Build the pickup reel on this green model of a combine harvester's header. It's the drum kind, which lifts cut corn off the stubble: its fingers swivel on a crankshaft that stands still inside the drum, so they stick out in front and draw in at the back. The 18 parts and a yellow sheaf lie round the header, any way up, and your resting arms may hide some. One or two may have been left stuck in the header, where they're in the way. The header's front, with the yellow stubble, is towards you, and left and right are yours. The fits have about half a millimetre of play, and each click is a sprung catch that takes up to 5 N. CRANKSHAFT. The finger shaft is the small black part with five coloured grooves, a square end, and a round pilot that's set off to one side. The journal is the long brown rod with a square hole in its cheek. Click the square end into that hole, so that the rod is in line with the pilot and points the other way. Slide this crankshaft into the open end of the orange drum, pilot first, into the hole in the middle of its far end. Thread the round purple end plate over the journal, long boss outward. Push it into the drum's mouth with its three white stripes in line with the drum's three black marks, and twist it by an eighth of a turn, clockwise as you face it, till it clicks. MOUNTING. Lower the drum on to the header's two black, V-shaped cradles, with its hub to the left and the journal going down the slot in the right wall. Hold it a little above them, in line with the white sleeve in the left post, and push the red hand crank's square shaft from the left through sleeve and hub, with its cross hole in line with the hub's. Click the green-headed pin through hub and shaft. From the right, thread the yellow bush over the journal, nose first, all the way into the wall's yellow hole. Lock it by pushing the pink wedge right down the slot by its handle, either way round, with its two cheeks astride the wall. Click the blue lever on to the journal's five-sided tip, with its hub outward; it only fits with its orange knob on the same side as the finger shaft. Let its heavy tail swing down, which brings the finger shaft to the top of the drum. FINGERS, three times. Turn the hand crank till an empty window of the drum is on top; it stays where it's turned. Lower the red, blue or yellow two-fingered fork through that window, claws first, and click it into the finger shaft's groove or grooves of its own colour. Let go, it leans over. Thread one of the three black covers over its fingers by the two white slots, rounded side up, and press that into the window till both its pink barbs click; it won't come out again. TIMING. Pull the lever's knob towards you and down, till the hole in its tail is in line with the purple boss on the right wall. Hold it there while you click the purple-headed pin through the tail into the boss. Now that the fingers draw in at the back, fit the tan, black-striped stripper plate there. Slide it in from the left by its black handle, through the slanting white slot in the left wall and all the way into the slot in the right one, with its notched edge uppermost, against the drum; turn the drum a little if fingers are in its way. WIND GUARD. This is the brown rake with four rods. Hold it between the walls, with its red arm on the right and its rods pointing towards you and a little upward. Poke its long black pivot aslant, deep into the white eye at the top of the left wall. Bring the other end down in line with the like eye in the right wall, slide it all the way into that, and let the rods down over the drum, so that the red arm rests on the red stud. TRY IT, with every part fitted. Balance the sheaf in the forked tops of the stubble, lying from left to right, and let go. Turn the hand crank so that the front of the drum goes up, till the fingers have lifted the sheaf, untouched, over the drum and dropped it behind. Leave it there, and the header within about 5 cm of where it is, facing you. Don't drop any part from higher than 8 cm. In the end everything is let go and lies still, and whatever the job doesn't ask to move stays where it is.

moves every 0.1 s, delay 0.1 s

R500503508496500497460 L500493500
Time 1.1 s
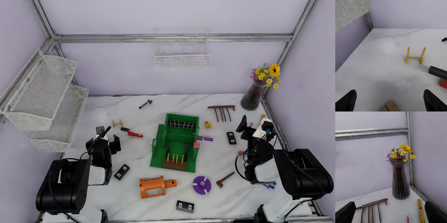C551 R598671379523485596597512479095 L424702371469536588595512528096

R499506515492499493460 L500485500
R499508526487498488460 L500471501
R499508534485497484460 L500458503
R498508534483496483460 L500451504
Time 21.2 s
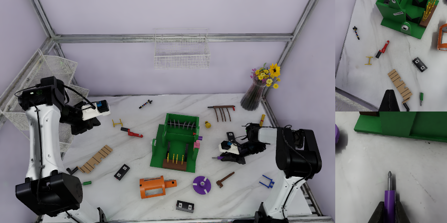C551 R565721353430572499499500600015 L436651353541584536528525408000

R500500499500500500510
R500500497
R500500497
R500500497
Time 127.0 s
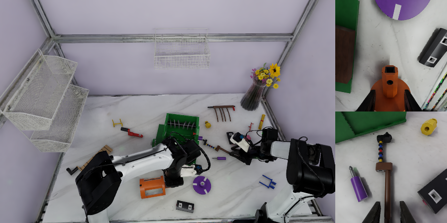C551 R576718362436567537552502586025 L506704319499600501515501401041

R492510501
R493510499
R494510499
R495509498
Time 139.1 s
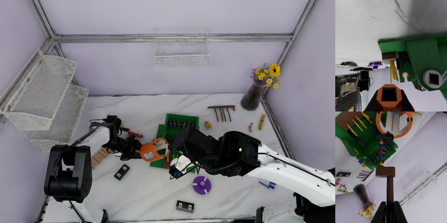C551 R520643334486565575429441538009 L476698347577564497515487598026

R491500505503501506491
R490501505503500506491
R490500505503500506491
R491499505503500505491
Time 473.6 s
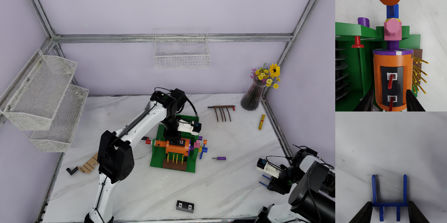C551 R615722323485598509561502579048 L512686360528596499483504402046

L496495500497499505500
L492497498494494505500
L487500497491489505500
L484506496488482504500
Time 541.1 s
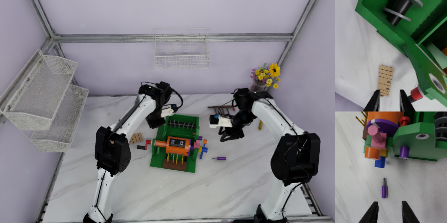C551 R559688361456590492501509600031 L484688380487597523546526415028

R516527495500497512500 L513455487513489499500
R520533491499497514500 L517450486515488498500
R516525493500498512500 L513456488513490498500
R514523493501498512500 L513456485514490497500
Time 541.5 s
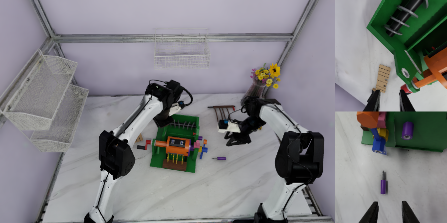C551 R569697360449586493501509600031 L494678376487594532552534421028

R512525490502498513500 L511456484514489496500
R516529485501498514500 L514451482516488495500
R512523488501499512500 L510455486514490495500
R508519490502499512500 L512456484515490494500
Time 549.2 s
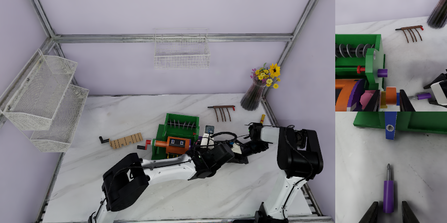C551 R568721353432574498501503600031 L542687356512551585599502485028

R498499500 L501500501
hold
hold
hold
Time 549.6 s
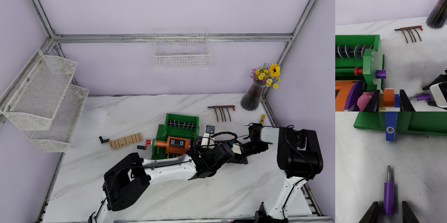C551 R567721353431573499501502600031 L542687357512551585599502485028

hold
R500500499500500500469 L500500500501500500482
R500500499500500500469 L500500500501500500482
R500500500500500500487 L500500500501500500490
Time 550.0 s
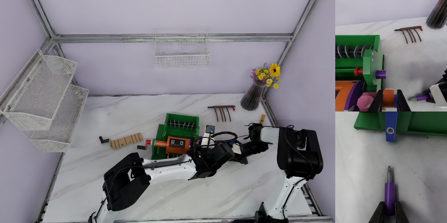C551 R567721353431572499501503600013 L543686357512551585599502485013

R500500500500499500487
R501500501501499500487
hold
hold
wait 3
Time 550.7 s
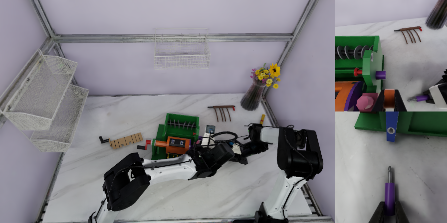C551 R567721353431572499500502600013 L543686357512550585599502485013

hold
hold
hold
hold
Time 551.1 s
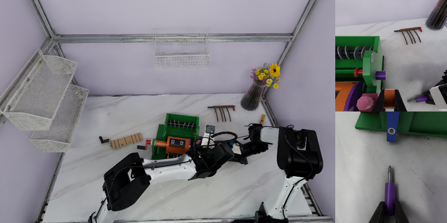C551 R567721353431572499500502600013 L543686357512550586599502485013

L498501497
L498501494
L497502489
L495502484
L494504479
L494506475497501502500
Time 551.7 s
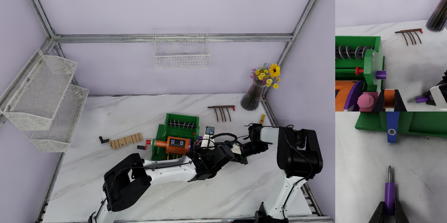C551 R567721353431572499500502600013 L542686356511548587599501486013

L494509475496501502500
L494511476496501502500
R502493500 L494514477496501502500
R503487500 L494516477495502502500
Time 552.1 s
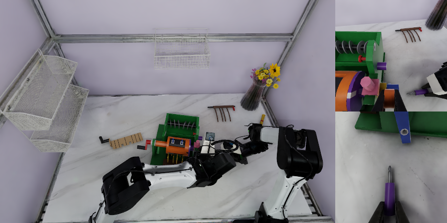C551 R567721353431572499500502600013 L542688351511547588599501487013

R502476504500502499490 L494519480495502502500
R500468508500503499490 L494520482495501501500
R495460515501506499490 L495520485495501501500
R490457520501509500490 L496520487496501500500
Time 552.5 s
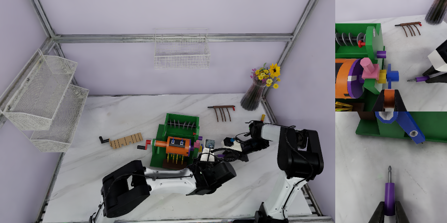C551 R567716355431572499501502600013 L541692345511548587599503486013

R490465515500508500490 L497516491497501500500
R487469512499508501490 L497517492497501500500
R488472511499508502490 L498517494
R490475509500507502490 L498516494
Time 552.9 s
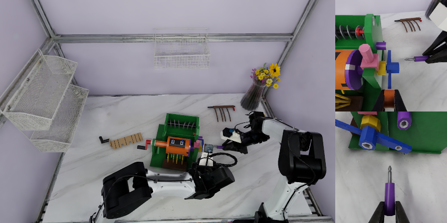C551 R565707361431573504508501600013 L540695342512548587599501485013

R489475509501505502490 L498519495497500502500
R489476508502505502490 L498522496497500502500
R489479507502504502490 L497522497498500502500
R489482506503503502490 L498520498
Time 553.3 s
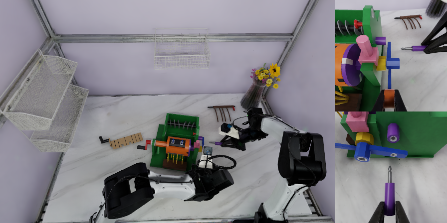C551 R562703363431572506513504599013 L540699341512549586599501485013

R490484506504502502490 L499516499
R490486507504501502490 L499515499
R491485507505501501490 L499514500
R493485508506501501490 L499514500
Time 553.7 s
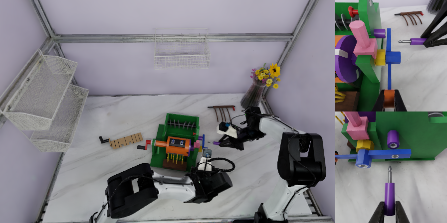C551 R560703363431572505514506599013 L540703341512549586599501485013

R495486507506501501490 L500514501
R496486507506501501490 L499511501
R497487507506500501490 L499509500
R497487506506500501490 L499506500
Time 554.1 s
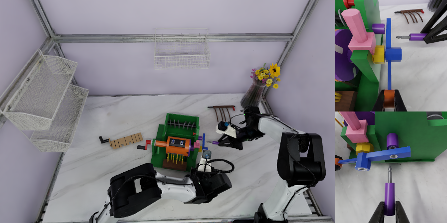C551 R559702363431572506515506599013 L540705341512549586599501485013

R497488506506500501490 L499505500
R498492504504500501490 L499505500
R498496502 L499505500
L499505500
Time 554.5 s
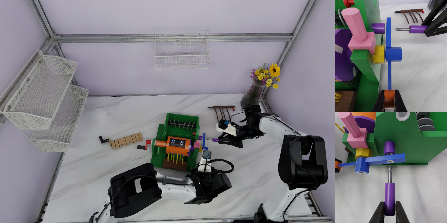C551 R559699365431572510515501599013 L540705341512549586599501485013

L499504500
L499503500
L499502500
L499502499
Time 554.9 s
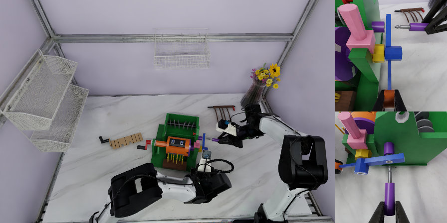C551 R559699365431571510515501599013 L540706341512550586599501485013

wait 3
R498501499
R495501497
R495501497
R495501498500500501490
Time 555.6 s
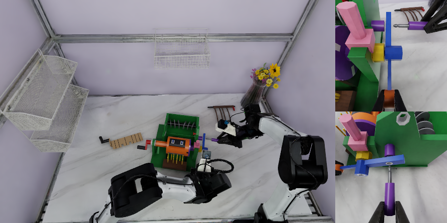C551 R557699365430571509514501599013 L540706341512550586599501485013

R497501498
R497502498
R496503498
R496503498
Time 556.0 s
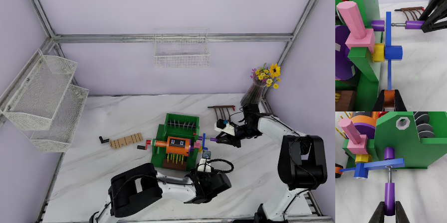C551 R556698365430571509514501599013 L540706341512550586599501485013

R497503498
R498502499
R499502500
R499502500
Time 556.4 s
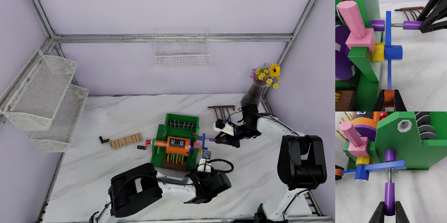C551 R555698365430571509514501599013 L540706341512550586599501485013

R500503500
R501503500
R501503500
R501503500
R501503500
R501502500
R501502499
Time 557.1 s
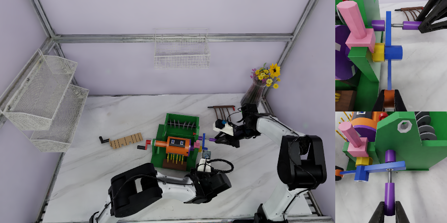C551 R555699365430571509514501599013 L540706341512550586599501485013

hold
hold
hold
hold
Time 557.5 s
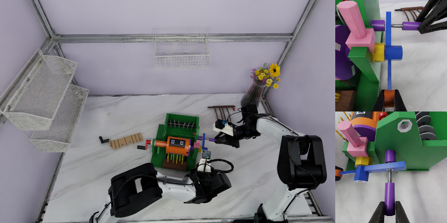C551 R555699365429570509514501599013 L540706341512550586599501485013

R499501498 L499499500
R496501497
R495501498
R494501499 L499498500
R494501500
R494501500
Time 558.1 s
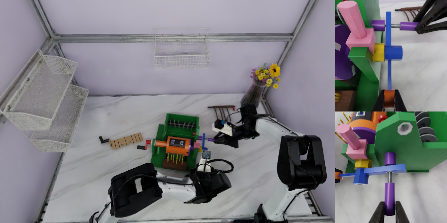C551 R553699365429570510515501599013 L540706341512550586599501485013

R494501500
R494501500
R493501500
R492500500
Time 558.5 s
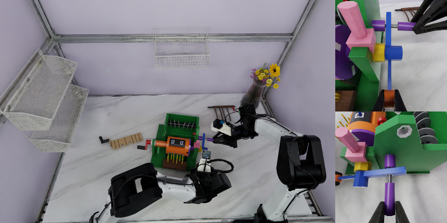C551 R553699365429570510515502599013 L540706341512550586599502485013

R490500500
R490500500
R491500500
R492500500
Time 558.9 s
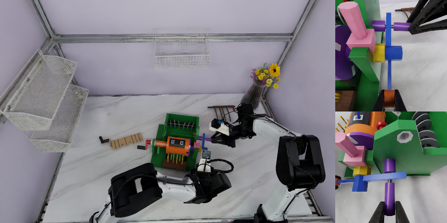C551 R551699366429570510515502599013 L540706341512550586599502485013

R493498500501499501490
R494497500
R493495500501498503490
R492494500502498504490
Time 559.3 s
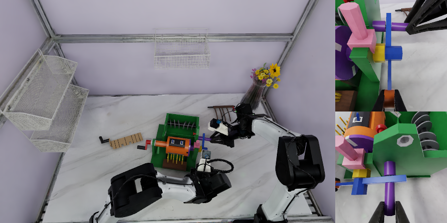C551 R550699366429570510516502599013 L540706341512550586599502485013

R492494500502498504490
R492494500502498504490
R492494500502498504490
R493494500502498503490
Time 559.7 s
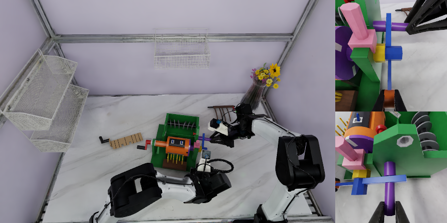C551 R549699366429570510516502599013 L540706341512550586599502485013

R493493500502498503490
R493494500502498503490
R493494500502498503490
R493494500502498503490
R493494500502498503490
R498497499501499502490
R503500499500500500490 L499501500
R502500499500500500514 L500501500500500500513
R502500499500500500512 L500501500500500501513
R502500499500500500510 L501499501500500500508
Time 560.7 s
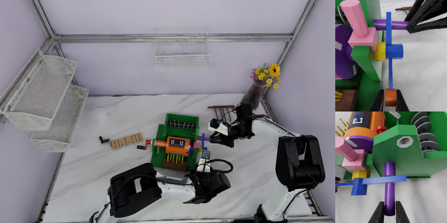C551 R549699366428568510515501599019 L539707341511551585599503485021

R506503499498501498500 L504495502
R509506498498502496500 L505494503502499497500
R510507498497502495500 L505494502502499497500
R511505498498502495500 L505493501502499497500
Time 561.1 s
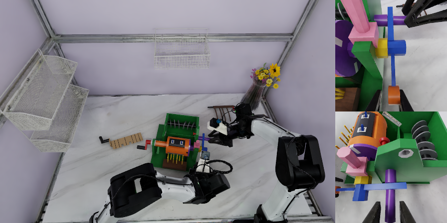C551 R547697366426566510514500599024 L538708340511552585599505485025

R512503498498502495500 L504492499502499497500
R514499498499502496500 L503489495502499497500
R518495498499502496500 L501487491502499497500
R521491499499501496500 L500483485
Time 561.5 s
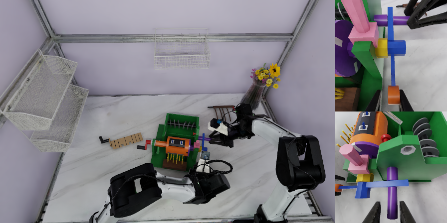C551 R549697365426567510515502599024 L539708340511552585599504485025

R521488499500501496500 L498480482
R521483510500505494500 L498471486
R522481518500510491500 L497464490502498500500
R520483526500514490500 L498455497502497500500
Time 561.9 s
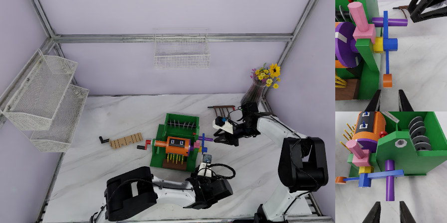C551 R553694366428568511517501599024 L540703335513552584599502483025

R520487528499518489500 L498448500502497500500
R519492527498519490500 L497448501502497501500
R519498530499520491540 L487453506501497502500
R518501534500520492540 L479458512500496504500
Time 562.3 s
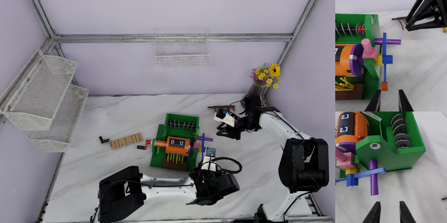C551 R557690373435573520529501596033 L541689335514551585599500484025

R518504536502520492540 L474462516499496505500
R518508538503520493530 L469470524498495504500
R518514539503521493521 L466480528497495504500
R517519540503521494507 L463489529496495505500
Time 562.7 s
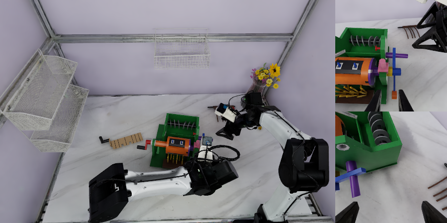C551 R561690382444576533547496588092 L533677342508552585600500491025

R514519531501516495500 L475495519496498505500
R513523528501516496500 L475502517496498505500
R514526527501517497500 L472506518496498505500
R514529530502519497500 L466507522495497504500
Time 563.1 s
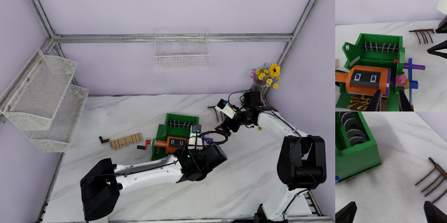C551 R563693388450576541557494582092 L526675349503554584600502496025

R512525525502515497500 L472504518496498503500
R513522526503516498500 L474503518497498502500
R514521527504517498500 L473505517497499501500
R515523529505519498500 L468508520496498501500
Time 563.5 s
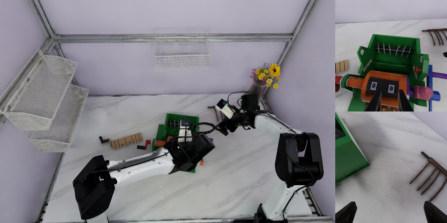C551 R566698394457575549569492572092 L515677356496558581600506501025

R512521524503515498500 L475504517497498501500
R513520523504515499500 L476502516498499500500
R514517524505517500500 L474503515498499500500
R515520525506519500500 L467505517497498500500
